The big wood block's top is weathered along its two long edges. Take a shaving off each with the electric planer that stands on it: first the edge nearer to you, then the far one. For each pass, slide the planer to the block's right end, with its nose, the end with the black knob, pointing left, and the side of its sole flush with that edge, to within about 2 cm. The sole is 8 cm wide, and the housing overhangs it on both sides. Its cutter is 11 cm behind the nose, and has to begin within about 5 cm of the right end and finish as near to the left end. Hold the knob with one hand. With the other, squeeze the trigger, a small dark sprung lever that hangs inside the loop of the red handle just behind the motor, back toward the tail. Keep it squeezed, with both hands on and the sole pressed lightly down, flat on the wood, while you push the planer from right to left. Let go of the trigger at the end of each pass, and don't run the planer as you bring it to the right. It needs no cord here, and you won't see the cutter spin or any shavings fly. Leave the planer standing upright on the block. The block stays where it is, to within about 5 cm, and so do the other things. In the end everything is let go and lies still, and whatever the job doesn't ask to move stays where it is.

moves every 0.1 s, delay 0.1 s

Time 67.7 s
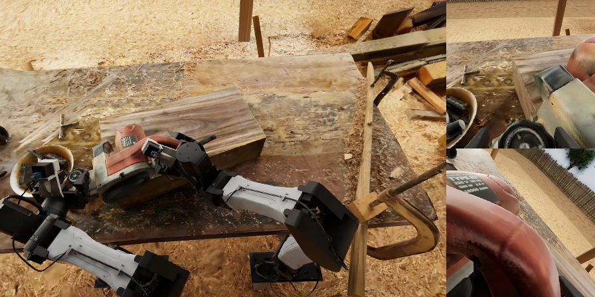C557 R453647357434522571553446566078 L397646333496529596600506502062

R502519503 L503518494483497495500
R501520502 L502517494483497495500
R502521502499498498500 L503513496484498496500
R502520502499499497500 L502510496486498497500
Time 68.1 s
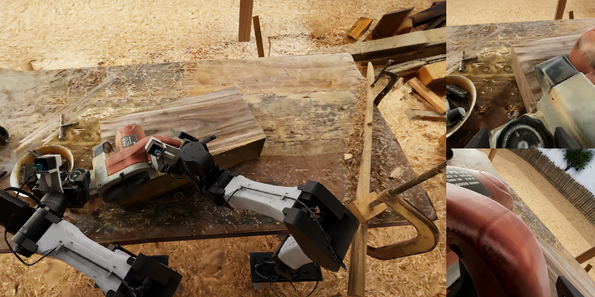C557 R454648358434521572554447565078 L398647333496542591600505503062

R503518504499499497500 L502511496489498497495
R503515504499498497500 L502511495492498496495
R502514503499498497500 L503509496494498496490
R500514502499499497500 L503507497495499497490
